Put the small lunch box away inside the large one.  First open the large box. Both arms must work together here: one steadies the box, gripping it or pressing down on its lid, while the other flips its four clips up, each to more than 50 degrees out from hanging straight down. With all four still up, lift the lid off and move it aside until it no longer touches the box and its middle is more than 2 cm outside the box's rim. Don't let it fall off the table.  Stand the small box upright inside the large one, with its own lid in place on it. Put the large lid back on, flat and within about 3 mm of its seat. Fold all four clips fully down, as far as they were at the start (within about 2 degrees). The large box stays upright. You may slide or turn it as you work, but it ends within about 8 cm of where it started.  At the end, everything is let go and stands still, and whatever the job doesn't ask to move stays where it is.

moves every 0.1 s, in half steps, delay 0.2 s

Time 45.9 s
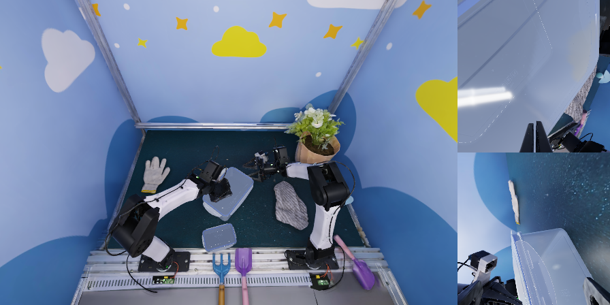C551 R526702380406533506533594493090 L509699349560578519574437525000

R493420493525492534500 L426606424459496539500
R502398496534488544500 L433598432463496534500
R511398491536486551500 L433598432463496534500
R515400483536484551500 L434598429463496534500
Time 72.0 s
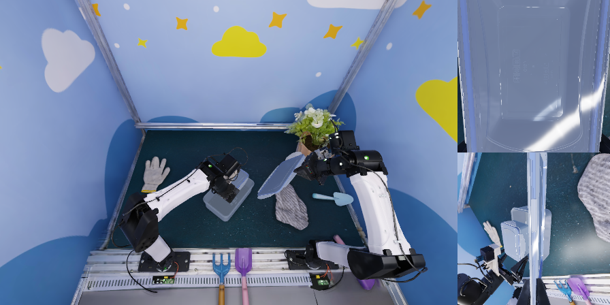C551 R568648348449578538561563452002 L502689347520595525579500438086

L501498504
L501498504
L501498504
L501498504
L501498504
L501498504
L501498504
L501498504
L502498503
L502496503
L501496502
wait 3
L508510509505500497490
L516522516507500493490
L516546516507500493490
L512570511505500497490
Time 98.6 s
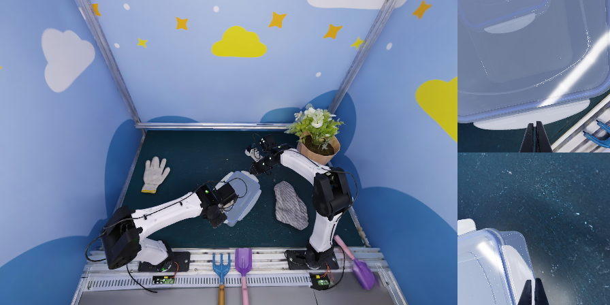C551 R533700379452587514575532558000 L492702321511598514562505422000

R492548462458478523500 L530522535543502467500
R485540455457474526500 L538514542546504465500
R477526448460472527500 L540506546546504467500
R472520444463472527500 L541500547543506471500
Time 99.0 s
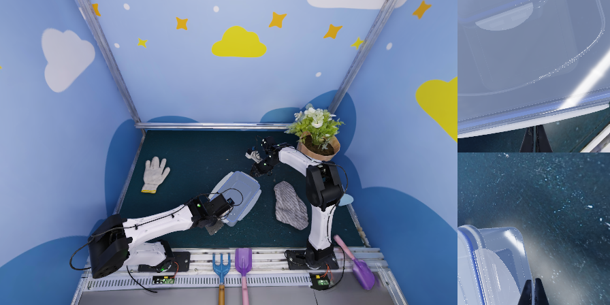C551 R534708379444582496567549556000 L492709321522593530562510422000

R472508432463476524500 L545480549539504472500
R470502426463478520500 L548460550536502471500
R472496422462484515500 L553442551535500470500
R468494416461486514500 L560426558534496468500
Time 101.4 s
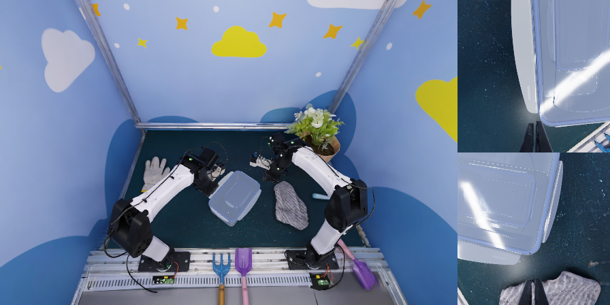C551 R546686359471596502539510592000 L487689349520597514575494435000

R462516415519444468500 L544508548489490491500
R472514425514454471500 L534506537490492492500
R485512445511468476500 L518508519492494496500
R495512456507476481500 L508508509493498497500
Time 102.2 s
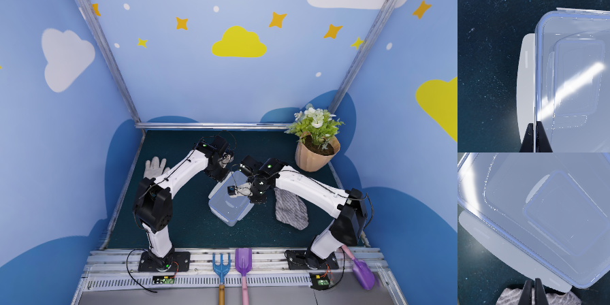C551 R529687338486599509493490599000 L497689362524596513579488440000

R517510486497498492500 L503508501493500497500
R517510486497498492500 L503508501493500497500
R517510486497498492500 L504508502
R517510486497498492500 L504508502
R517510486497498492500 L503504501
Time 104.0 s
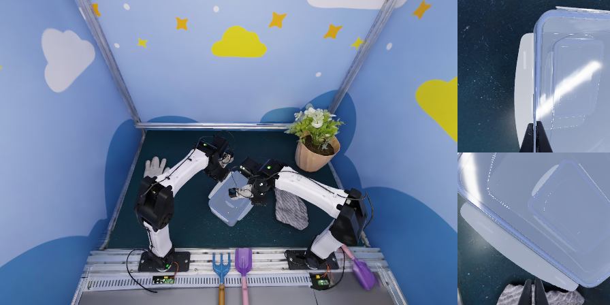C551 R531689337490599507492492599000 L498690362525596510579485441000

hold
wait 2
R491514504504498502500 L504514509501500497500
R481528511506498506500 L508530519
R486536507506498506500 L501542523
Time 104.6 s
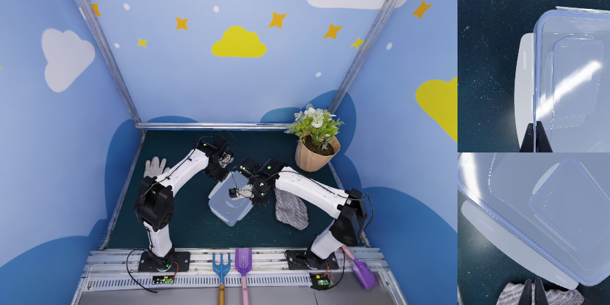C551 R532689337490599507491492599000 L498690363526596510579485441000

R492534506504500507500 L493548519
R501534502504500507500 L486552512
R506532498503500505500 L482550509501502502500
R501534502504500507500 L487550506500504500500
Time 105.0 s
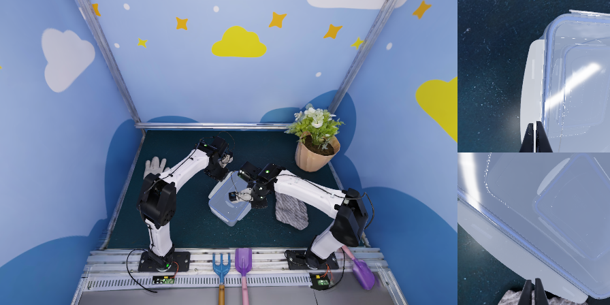C551 R532694336490599507490492599000 L497695365526596510580484442000

R494534506506502508500 L494550502496506498500
R486534512511502517500 L501548497491508489500
R479534516517502525500 L503548493486510483500
R472528523524502537500 L508548490481512474500
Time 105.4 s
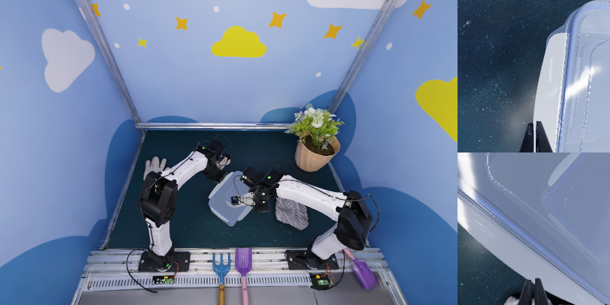C551 R534700334489599508490490599000 L495702367527596508580482443000

R462522530530502545500 L514544486478514467500
R452516537533502550500 L523534480475516462500
R444506542537500555500 L526528473472518458500
R442500543533500550500 L530522466472518461500
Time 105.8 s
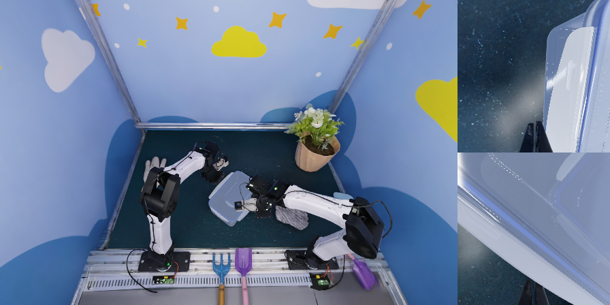C551 R535707333476595518492479598000 L495708367539592497575466444000

R441494544529502548500 L533514459474518464500
R435468550531502547500 L538500453476518468500
R433448554531502547500 L541488449477518469500
R427424560531502547500 L542482443478516474500
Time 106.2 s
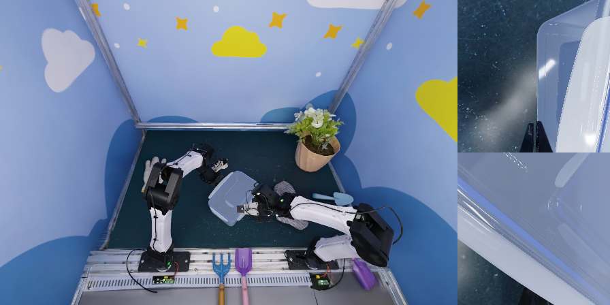C551 R532712334463589528495468595000 L496712365552584485567449446000

R423410565533500546500 L542480441478514478500
R441430551523502535500 L534482458487512484500
R461452535515502523500 L527488475498512489500
R497482509503502508500 L504496492502508499500
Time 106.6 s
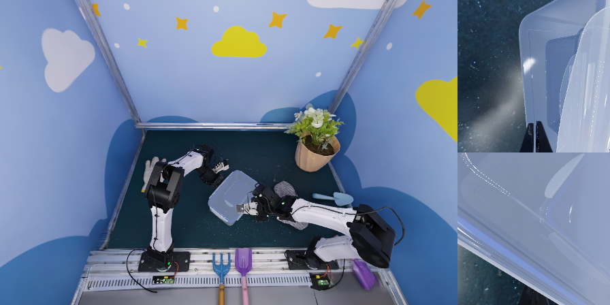C551 R530710336457585532497464593000 L498712363556580480562443446000

R524508486491502494500 L484504506506506508500
R545510470489504491500 L467496515504504509500
R561514457486504486500 L448492520502502511500
R572488450476502471500 L445464515506498523500
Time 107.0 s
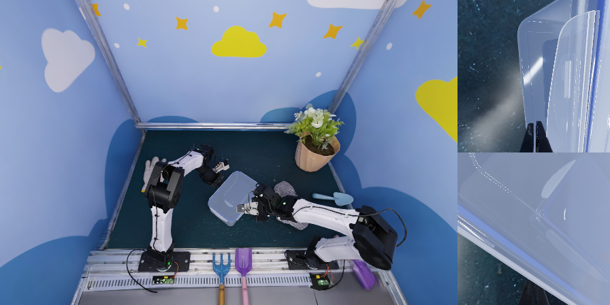C551 R532710335459586531497465594000 L498711364555581481562445444000

R575458450466502456500 L447440507510492534500
R546408475463502452500 L467404493520492542500
R522374493466502453500 L482368488530488545500
R502396506474504464500 L498368487532490537500
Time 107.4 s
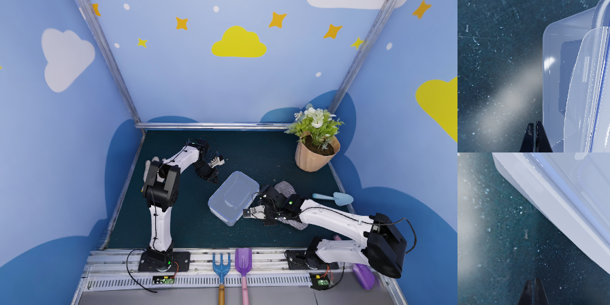C551 R540702329472594520492477597000 L490706369546588487570455445000

R497428509480502473500 L504392488528492527500
R502470503485504481500 L497442488515492519500
R496486505489502488500 L495476489506494513500
R494496506495502496500 L496490493503496508500
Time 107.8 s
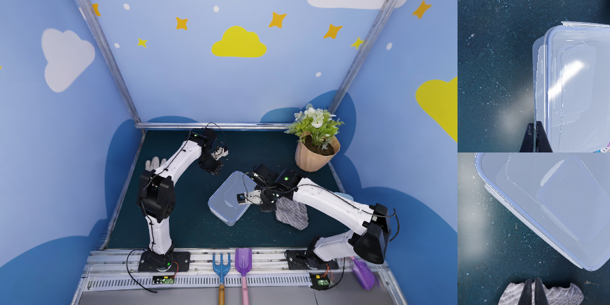C551 R536685333482597514490484598000 L493687369535594503576473440000

R489496509498502501500 L501492497
R488500511 L503490498
R488500511 L503492498
R488500511 L503492498
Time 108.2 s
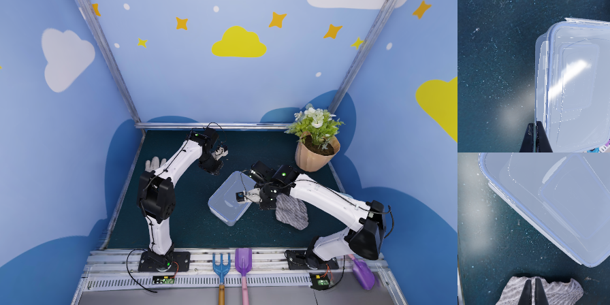C551 R536684332484598512490486599000 L492687368533595502578475442000

R488500511 L502492499
R488500511 L502492499
R489500509 L502492499
R493500507 L502492499
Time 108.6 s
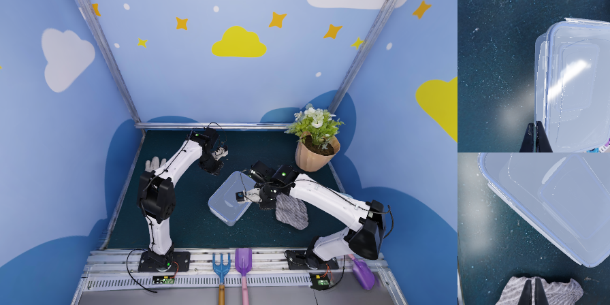C551 R536684333484598512490486599000 L493687368533595502578475442000

R495500503 L502492499
R497500502 L502492499
R496500501 L500492500
L500492500
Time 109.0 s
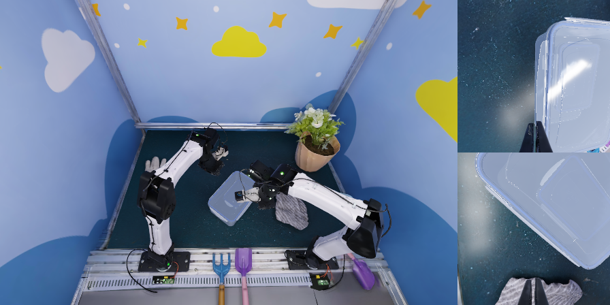C551 R535685333484598512490486599000 L493687368532595502578476442000

L500490500
L500490500
L500490500
L500490500
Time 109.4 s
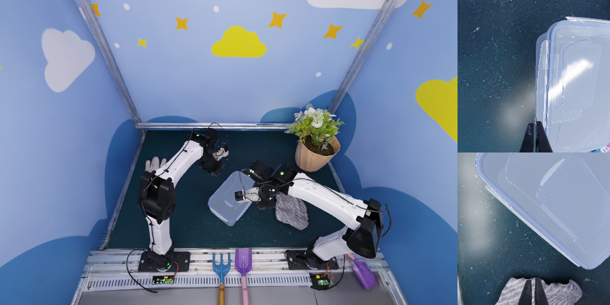C551 R535685333484598512490486599000 L493687368531595503578476442000

L502490499
L502492499
L502494499
hold
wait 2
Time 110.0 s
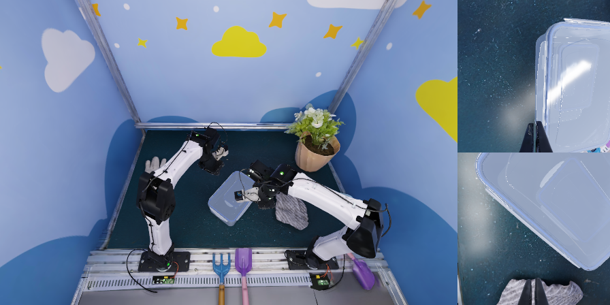C551 R535685333483598512491486599000 L493686368531595504578477442000

R472502519506496513500
R442506536510490527500
R419510556517484537500
R411516564520478542500
R413522565524474539500
R413520565525472538500
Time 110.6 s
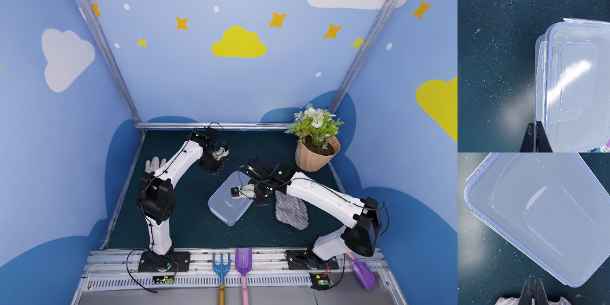C551 R527685338471594516490480598000 L493686367531595504578477442000

R413516565530472538500
R413514565532472537500
R420520560532474534500
R428524558530474531500
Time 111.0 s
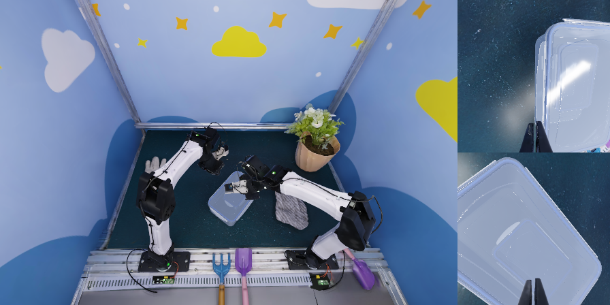C551 R515689348453586521484468593000 L493686368531595504578477442000

R459536537521482517500 L507500507503500493500
R486546519511490505500 L516498513505502489500
R509550496501496494500 L520536508500506478500
R522554486495498489500 L520576501493510471500
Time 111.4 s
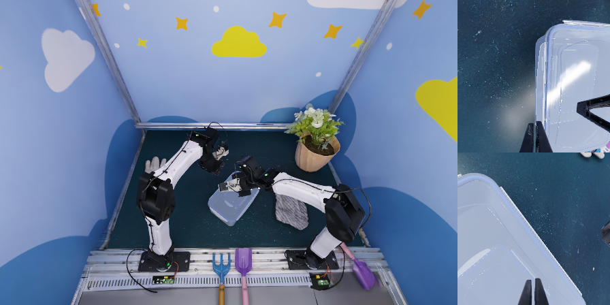C551 R507694355442578524479457588000 L493686368532595505578477441000

R532558479489500483500 L514610488481512467500
R538560475487500480500 L511616491477514465500
R556580461480500470500 L512604492474514464500
R573602447472502461500 L516600484471516467500
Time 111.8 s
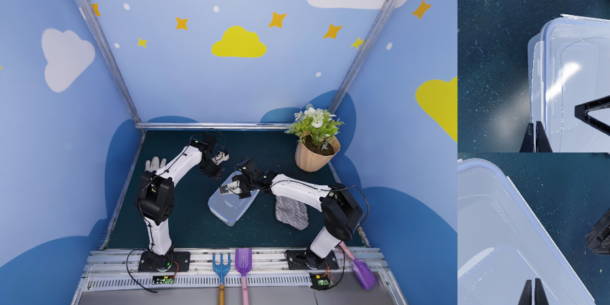C551 R507698354443579523478458588000 L495697366544590499572464441000

R585618436467502454500 L522574476475516473500
R601636424460502447500 L525550469480514477500
R583620437467502454500 L527524458481512482500
R564604452474500464500 L529512450477510484500
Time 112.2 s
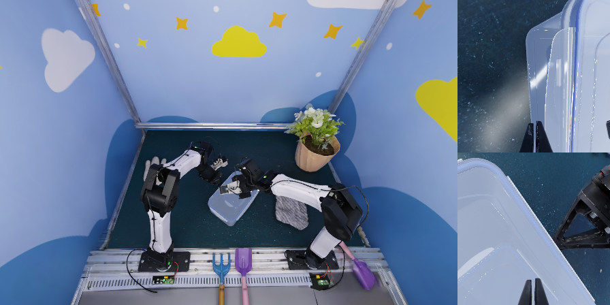C551 R507698354443579523478458588000 L496708365553584488565450443000

R562600456477500465500 L528520448477510487500
R557598460478500467500 L532524443475510488500
R559600459478502467500 L530526444475510488500
R561600457477502465500 L531526441472510487500
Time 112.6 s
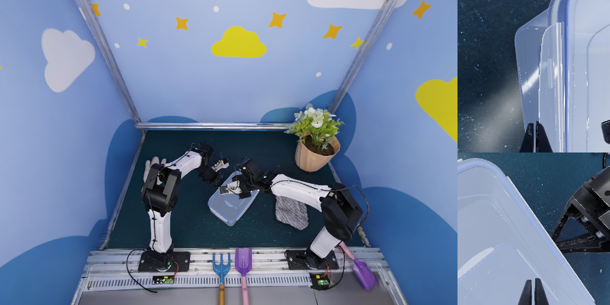C551 R507698354443579523478458588000 L498708363556581486562447442000

R566606451473502463500 L527522451477510491500
R572610445471500459500 L521520460482510495500
R571606444472500461500 L502520477488506501500
R569604445470500462500 L484524494493504507500
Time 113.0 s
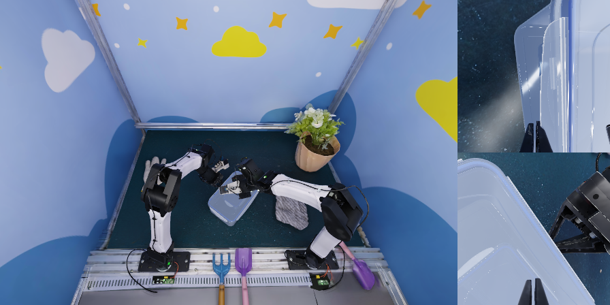C551 R507698354443579523478458588000 L498709363556581486562447442000

R538562467484498479500 L471518500491504508500
R508522490498498497500 L456514505488502508500
R508498490499496498500 L455494508494500516500
R508478490499496498500 L450478507497494524500
R512454482494496494500 L461456499505494533500
R517428475490496492500 L466432496510490537500
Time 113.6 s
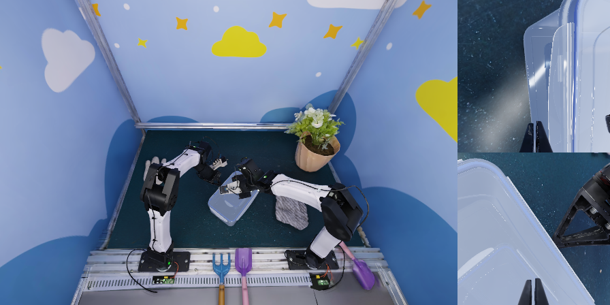C551 R508698354443579523478459588000 L493706366552584487565451442000

R536438500477506494500 L472418480515492538500
R560464522464518493500 L474420464516494535500
R585492545453530490500 L459454434511500531500
R590512553446536490500 L444486415505506530500
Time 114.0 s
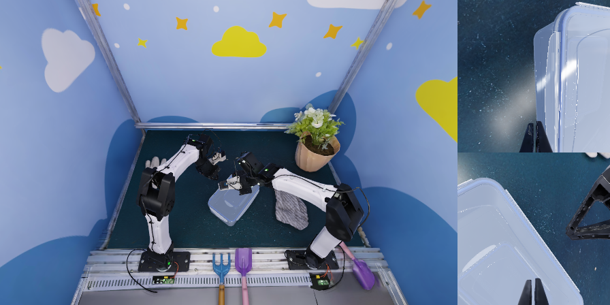C551 R510687356444581519480465591000 L491693366540592499572468439000

R586520551444536492500 L429510401503510529500
R582514551445538496500 L427516397501512531500
R570506547454534499500 L437514398505514530500
R559502542461530502500 L447508398508514531500
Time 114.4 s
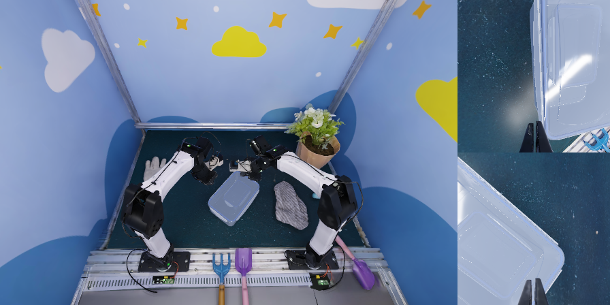C551 R524687371450586512500486599000 L484689352529596503574480436000

R543504524471520503500 L472506401512514528500
R529506514478514503500 L490506406513512527500
R514506503487508502500 L511508416514508524500
R506502498496502501500 L521510426512504521500
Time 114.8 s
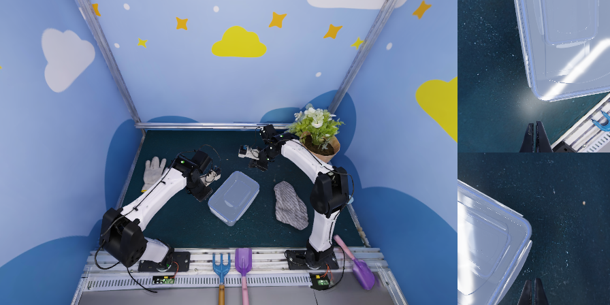C551 R532687381450586509515498599000 L481686336520598510568494427000

R501502494 L525508443509500518500
R501502494 L525508455509496513500
R501502494 L517510467505496511500
R502502492 L512512475502496511500
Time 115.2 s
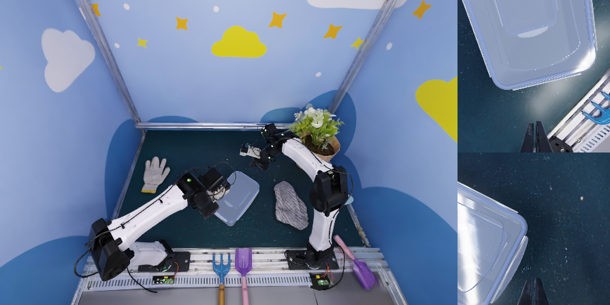C551 R533687381450586509517500599000 L488685324516597516562503421000

R502502492 L501514487501494509500
R502502492 L496514493498496508500
R502502492 L492514498498496508500
R502502492 L491514501498496508500
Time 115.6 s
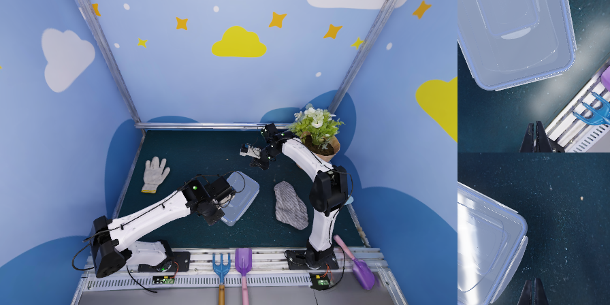C551 R533687381450586509517500599000 L491685320516597517561504421000

R500502493 L491514501498498508500
R501502494 L491514501498498508500
R501502494 L491514501498498508500
R501502494 L491514501498498508500
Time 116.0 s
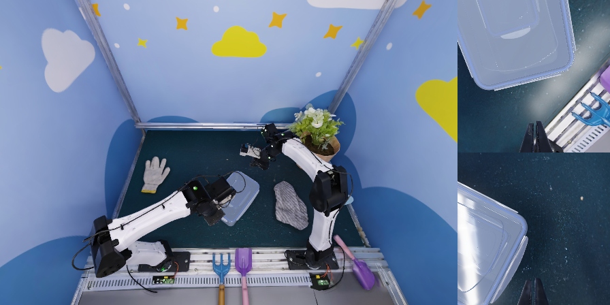C551 R533687381450586509517500599000 L491685320516597518562504422000

R501502494 L491514501498498508500
R501502494 L491514501498498508500
R501502494 L491514501498498508500
R501502494 L491514501498500508500
R501502494 L493514500497500507500
R502502496 L493512500497500507500
L494510499
L494510499
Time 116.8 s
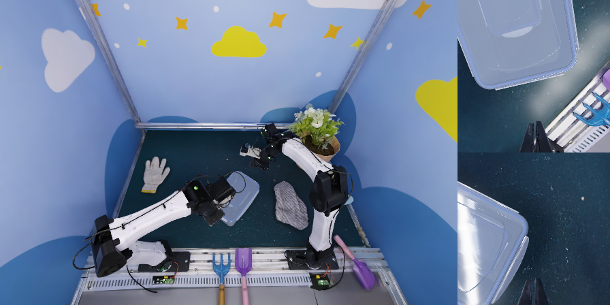C551 R533687381450586508517500599000 L491685320515597518562505422000

L494508499
L494508499
L494508499
L496508501
L496508501
L496508501
L496508501
L496508501
L497506499
L496504498
hold
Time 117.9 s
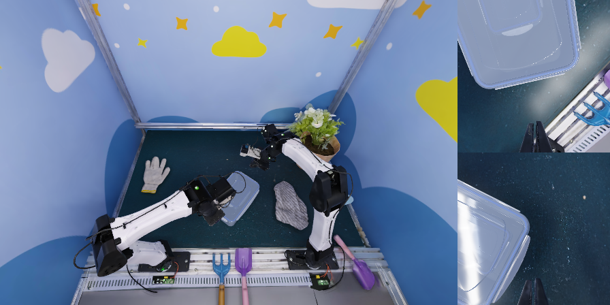C551 R533687380450586508516501599000 L491686320513598517562505422000

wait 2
R496532498492494510500 L520524523519498482500
R492566496484488523500 L540548546537498466500
R493598490473484525500 L542568544547500459500
R492616491469482525500 L549562544551502454500
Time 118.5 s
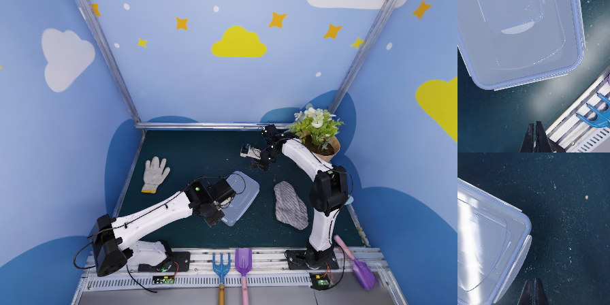C551 R533690379447585504515505599000 L489693320514597520563507422000

R486608486468478524500 L550546539549504458500
R483588478469476523500 L546536537544506461500
R478558471476480518500 L542518537535504470500
R476536468481482515500 L539506537526504478500
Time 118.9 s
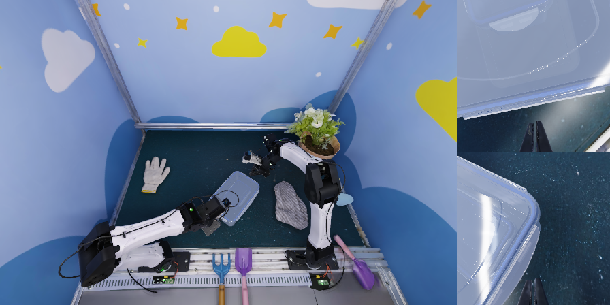C551 R534705378440579488507520598000 L489707321524591534562513423000

R471508464484488513500 L553472547525502476500
R468496456483492511500 L560452554526502473500
R469506446477492508500 L555452550524500475500
R467514436473492506500 L555450550526500473500
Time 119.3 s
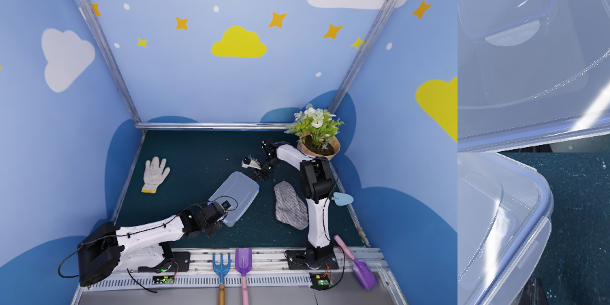C551 R532710375436574479500527596000 L492712324530586542562516423000

R465516432470490505500 L555450550524498472500
R464520428468490507500 L555448550526498471500
R464516442476490504500 L547454541521498474500
R466514456483490504500 L539458529514500478500
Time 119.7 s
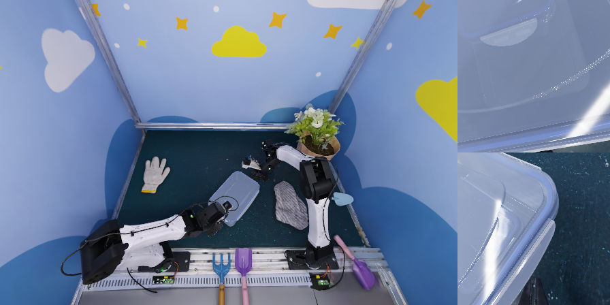C551 R532711375436574479500527596000 L492713325530586542561516423000

R480512480493492500500 L512478507504502492500
R493514504499496496500 L486500483495502503500
R511508517498498494500 L471496467493504507500
R529500529494500492500 L457494449491504508500
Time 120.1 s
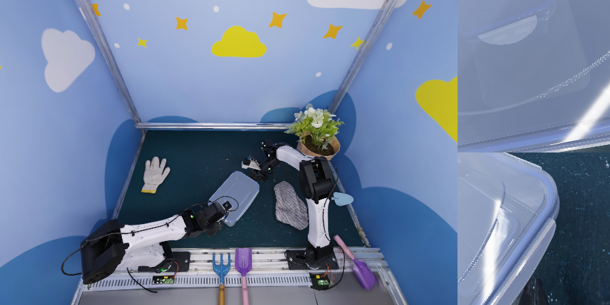C551 R532711374436574479499526597000 L492713324529586541561516423000

R532474537506508484500 L450466442476500518500
R534452537517518475500 L447444439461496528500
R523416516524524467500 L474398464453492531500
R509372506533528466500 L497368481453492527500
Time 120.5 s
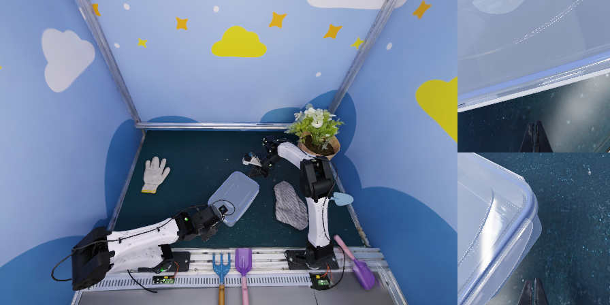C551 R535708380438577484502522597000 L485710317522592534559515421000

R498376494527522475500 L507388496467492515500
R497408488515516483500 L508418497480494506500
R502460496502512489500 L499456491488496503500
R503492505498510489500 L502470496493498500500
